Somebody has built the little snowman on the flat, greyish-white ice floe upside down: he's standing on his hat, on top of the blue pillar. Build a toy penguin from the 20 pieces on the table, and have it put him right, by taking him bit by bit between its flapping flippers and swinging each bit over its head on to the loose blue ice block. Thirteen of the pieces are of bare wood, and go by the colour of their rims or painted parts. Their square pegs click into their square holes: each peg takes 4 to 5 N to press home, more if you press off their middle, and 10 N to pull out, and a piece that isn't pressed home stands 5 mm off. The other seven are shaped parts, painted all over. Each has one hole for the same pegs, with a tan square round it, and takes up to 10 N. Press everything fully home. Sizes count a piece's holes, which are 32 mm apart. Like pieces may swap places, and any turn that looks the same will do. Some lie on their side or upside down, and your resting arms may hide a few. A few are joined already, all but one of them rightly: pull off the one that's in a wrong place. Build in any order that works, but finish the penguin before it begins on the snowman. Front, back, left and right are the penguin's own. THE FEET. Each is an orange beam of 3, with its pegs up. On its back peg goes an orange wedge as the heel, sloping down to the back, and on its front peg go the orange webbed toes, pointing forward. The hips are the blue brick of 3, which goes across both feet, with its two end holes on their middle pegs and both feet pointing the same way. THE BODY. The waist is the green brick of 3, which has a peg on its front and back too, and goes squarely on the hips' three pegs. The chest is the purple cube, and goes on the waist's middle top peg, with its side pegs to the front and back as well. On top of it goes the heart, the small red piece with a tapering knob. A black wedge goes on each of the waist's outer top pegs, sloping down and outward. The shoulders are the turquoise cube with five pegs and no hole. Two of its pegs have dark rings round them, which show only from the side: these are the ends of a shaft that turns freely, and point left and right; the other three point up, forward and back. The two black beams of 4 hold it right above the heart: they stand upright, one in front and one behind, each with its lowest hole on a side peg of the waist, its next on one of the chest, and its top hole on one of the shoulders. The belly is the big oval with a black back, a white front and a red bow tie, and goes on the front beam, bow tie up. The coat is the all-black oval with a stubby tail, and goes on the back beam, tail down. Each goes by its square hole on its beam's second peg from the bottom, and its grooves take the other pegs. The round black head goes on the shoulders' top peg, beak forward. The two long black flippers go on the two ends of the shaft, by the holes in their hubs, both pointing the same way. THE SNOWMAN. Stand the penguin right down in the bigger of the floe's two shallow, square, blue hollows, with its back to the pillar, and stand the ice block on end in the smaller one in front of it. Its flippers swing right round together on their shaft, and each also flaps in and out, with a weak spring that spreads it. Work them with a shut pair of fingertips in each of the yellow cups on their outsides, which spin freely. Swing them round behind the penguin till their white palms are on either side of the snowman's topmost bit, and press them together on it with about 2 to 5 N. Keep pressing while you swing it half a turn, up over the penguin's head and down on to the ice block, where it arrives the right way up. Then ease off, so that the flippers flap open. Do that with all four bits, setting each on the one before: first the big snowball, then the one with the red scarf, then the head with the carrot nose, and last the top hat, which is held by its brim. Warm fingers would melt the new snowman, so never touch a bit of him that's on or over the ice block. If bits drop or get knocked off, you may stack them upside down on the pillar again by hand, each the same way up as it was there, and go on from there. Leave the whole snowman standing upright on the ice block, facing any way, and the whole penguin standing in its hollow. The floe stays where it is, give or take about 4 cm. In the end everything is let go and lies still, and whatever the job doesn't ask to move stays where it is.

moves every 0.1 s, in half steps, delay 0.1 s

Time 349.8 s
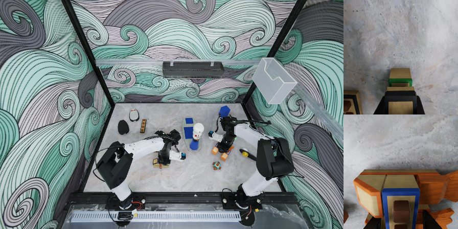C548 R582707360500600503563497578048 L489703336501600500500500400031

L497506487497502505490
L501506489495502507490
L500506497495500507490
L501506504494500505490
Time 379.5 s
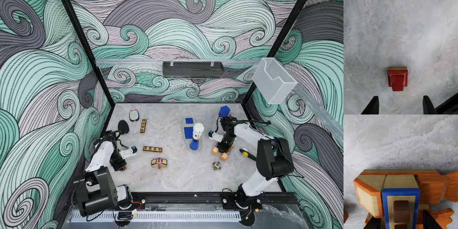C548 R582707360500600503563497578048 L425703328499600497562498421052

L500504506
L500502503
hold
hold
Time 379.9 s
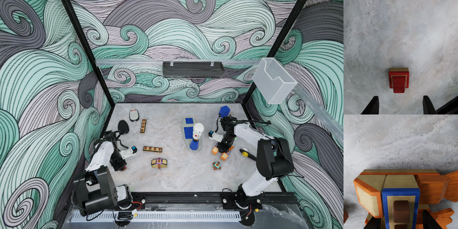C548 R582707360500600503563497578048 L424703329499600498562499421052

L500512503
L500520503
L500532503504500499500
L498534504
L497530508
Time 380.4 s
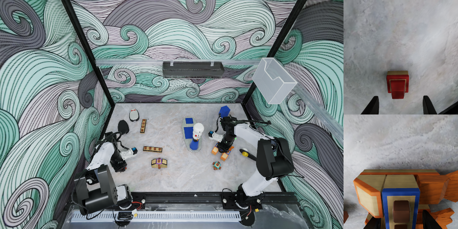C548 R582707360500600503563497578048 L424706328499600497561498421052

L496524511506500500500
L496522511506502500500
L499520508
L500518506
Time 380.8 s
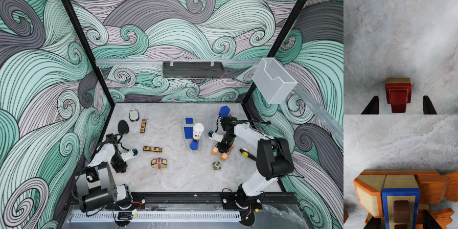C548 R582707360500600503563497578048 L424710328499600498562499421052

L500516506
L500518506
L500518506
L498512504
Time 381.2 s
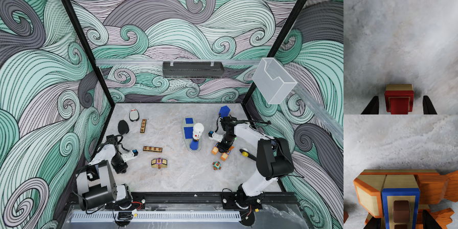C548 R582707360500600503563497578048 L424713329499600498562499421052

L498506504
L500502503
hold
hold
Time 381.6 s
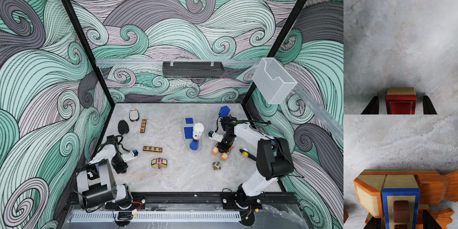C548 R582707360500600503563497578048 L424714329499600498562500421052

hold
L501502502502500499460
L501500502502500499460
L501500502502500499466
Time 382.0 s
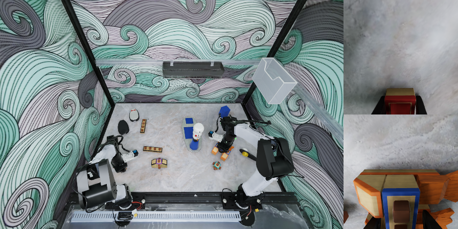C548 R582707360500600503563497578048 L424714329499600498561500421033

L501500502502500499470
L501500502502500499470
L501500502502500499470
L501488502
L501476502
L504458502
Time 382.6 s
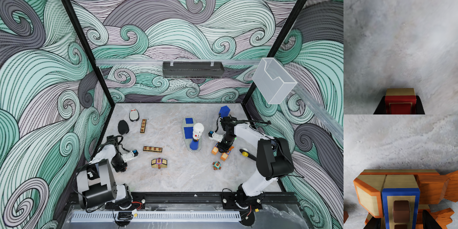C548 R582707360500600503563497578048 L424714329499600499562500421031

L505440503502498499490
L522438504502490499490
L541442502500482497490
L567452498497470497490
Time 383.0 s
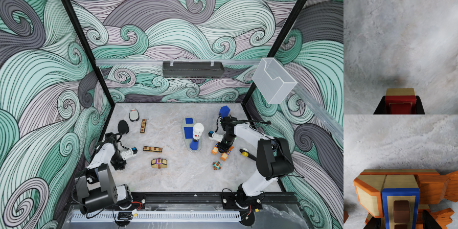C548 R582707360500600503563497578048 L425707330498600501563502422031

L581454499496460495490
L568460499497458497490
L567460501497452497490
L572458501500448497490
